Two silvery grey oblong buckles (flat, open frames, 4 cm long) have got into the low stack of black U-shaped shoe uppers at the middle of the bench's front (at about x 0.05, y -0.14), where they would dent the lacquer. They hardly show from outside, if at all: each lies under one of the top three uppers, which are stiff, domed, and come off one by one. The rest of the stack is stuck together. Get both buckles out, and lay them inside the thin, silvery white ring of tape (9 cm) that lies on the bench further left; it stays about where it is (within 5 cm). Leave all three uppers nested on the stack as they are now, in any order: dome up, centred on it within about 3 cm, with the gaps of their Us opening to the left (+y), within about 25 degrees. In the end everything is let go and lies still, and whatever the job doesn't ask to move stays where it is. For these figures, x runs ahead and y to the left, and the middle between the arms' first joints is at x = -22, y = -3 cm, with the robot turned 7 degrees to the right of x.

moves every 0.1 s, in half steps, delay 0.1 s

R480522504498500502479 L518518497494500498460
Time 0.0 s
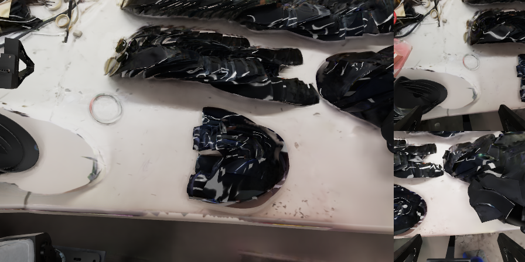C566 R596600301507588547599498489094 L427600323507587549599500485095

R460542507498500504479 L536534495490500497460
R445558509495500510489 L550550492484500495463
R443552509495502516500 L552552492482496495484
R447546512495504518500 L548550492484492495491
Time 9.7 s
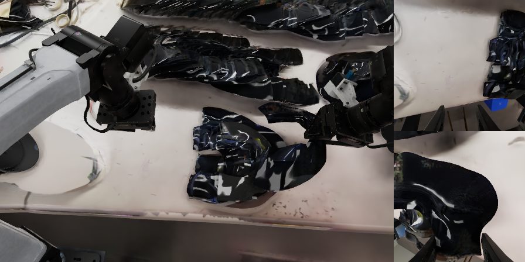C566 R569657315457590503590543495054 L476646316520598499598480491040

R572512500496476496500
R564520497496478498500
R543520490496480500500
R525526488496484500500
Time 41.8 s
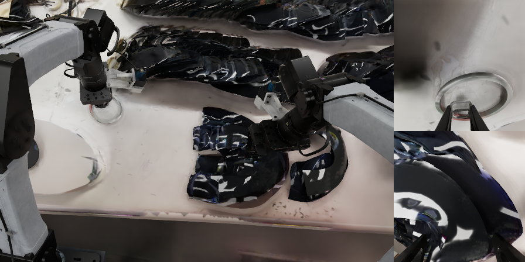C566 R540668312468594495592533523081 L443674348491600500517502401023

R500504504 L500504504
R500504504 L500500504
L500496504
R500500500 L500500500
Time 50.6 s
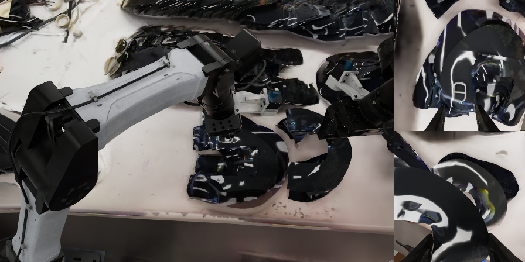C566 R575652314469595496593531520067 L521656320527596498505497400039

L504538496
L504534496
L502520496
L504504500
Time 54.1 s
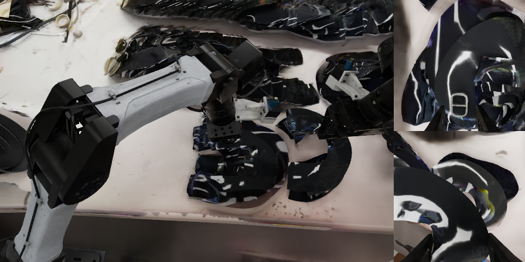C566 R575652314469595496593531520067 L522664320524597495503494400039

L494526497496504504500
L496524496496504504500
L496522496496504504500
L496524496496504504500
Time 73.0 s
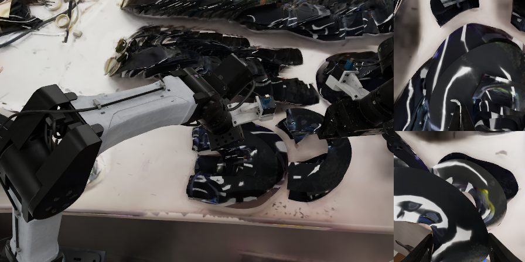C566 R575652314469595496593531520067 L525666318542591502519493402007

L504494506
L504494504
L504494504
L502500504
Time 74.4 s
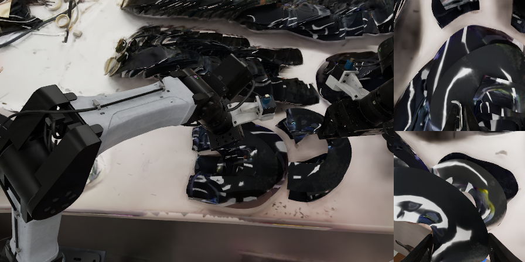C566 R575652314469595496593531520067 L526666319544590503519494402012

L498520500496502504500
L498520500497502506500
L498522500497502506500
L498522500497502506500
L498524500497502506500
L498526500497502506500
L498526498497502506500
L498528500497502506500
L498528500497502506500
L498530500497502506500
L500530498495502506500
L500532498495502506500
L498532498495502508500
L498532500497502508500
L498532500497502508500
L498532500497502508500
L496528498497502506500
L496518498
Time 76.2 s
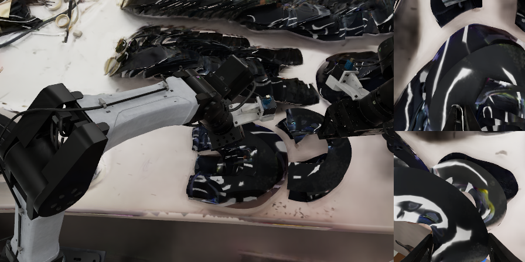C566 R575652314469595496593531520067 L526668319543590502519493402012

L494512497
L494512497
L500500500500500500500
hold
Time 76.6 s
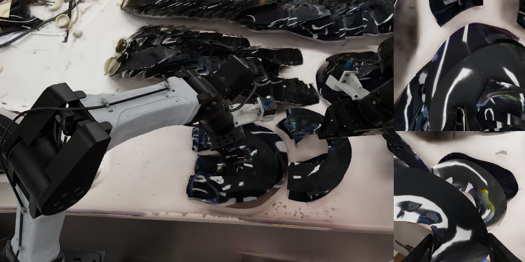C566 R575652314469595496593531520067 L526668319543590501518493402012

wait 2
L500496500
L500490500502500498500
L500484500
L500478500502498496500
L492478499
L486476495
L481476493
L477476492502500498500
L473478492
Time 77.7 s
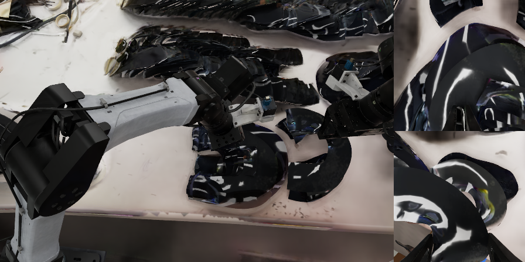C566 R575652314469595496593531520067 L526668319543590502518494402012

L473480490502500500500
L475480490
L481482491
L483482493
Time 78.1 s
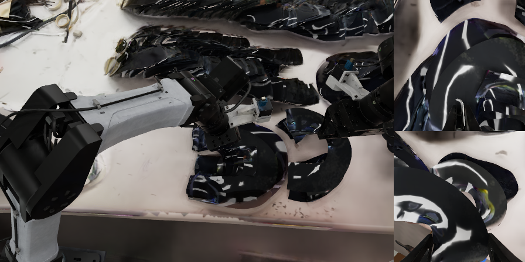C566 R575652314469595496593531520067 L524667319543590503518494402012

L485482493
L485482493
L485482493
L488486495
L494488498
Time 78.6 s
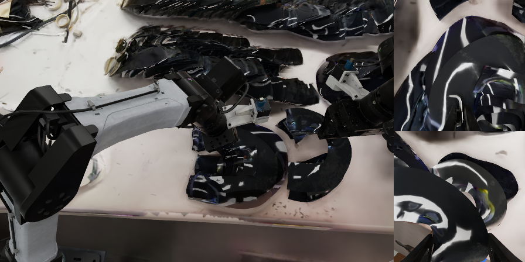C566 R575652314469595496593531520067 L522667318543590502518494402012

L500492504
L505492508
L507490507
L507492507
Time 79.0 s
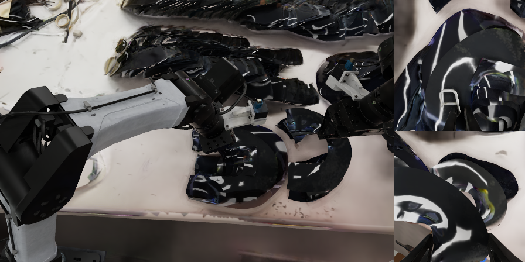C566 R575652314469595496593531520067 L521666317541591501518493402012

L507492507
L507494507
L506496505
L504496506
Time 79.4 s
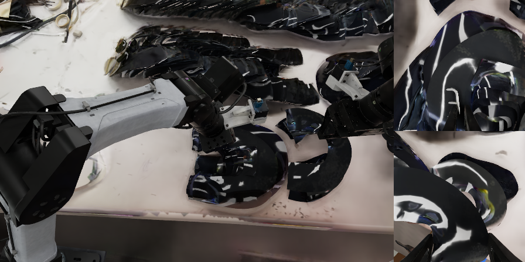C566 R575652314469595496593531520067 L521666317542591502518493402012

L504496504
L502498502
hold
hold
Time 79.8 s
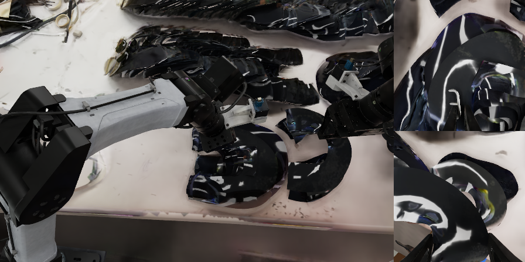C566 R575652314469595496593531520067 L522666318543590502518494402012

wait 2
L500498502498498500500
L498498502496494500500
L498498502496492500500
L498498502494488500500
L498502500494490500500
L498506500494492502500
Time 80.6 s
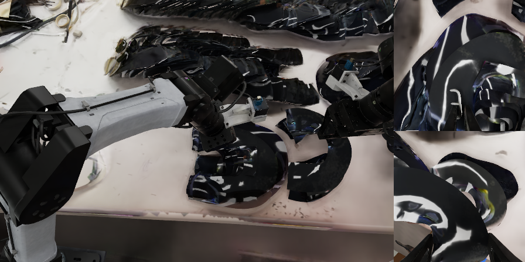C566 R575652314469595496593531520067 L521666318543590502520493402012

L498510500494494502500
L496512498494496502500
L496512498494496502500
L498514498494496504500
L498514496494498504500
L498516496494498504500
L498518496494498504500
L498518496494498504500
L498520496494498504500
L498520496494498504500
L498522494494498504500
L498522494494498504500
L496524494495498506500
L496524494495498506500
L496526494493498507500
L496526494493498507500
L496526494493498507500
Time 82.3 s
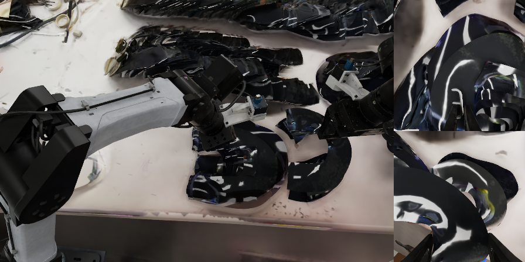C566 R575652314469595496593531520067 L521666318543590503521493403012

L496528494493498507500
L496528494493498507500
L496526494493498507500
L498520494494498504500
L496516494
L500500500500500500500
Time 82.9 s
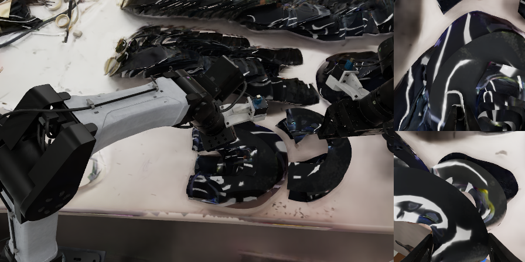C566 R575652314469595496593531520067 L521667319542591502522492403012

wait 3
L500500498
L502500496
L502500494
L501500492
L501500492
L501500492
L499500492498500500500
L499500490
L499500490
L499500490
L499500490
L499500490
L499500490
L499500492
L499500492
L499500492
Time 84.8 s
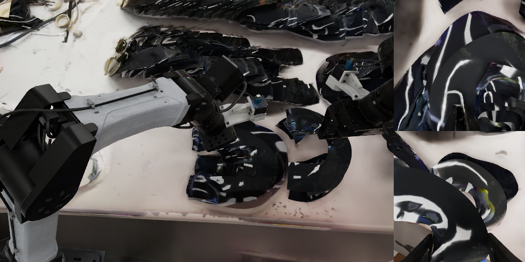C566 R575652314469595496593531520067 L521667319542591502523491403012

L499500492
L499500492
L500500494
L502498494
L502498494
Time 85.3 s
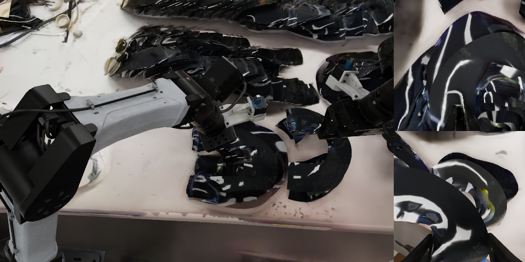C566 R575652314469595496593531520067 L521667319542591502523492403012

L502498494
L502498496
L502500496
L502498496
L502498496
L502500496
L502500496
L502498496
L502500496
L502498496
L502500496
L500500496
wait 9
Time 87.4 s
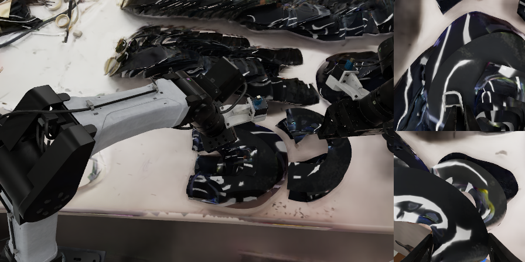C566 R575652314469595496593531520067 L522667318542591502523492403012

hold
L497502508
L495502512504496504500
L493500517506496503500
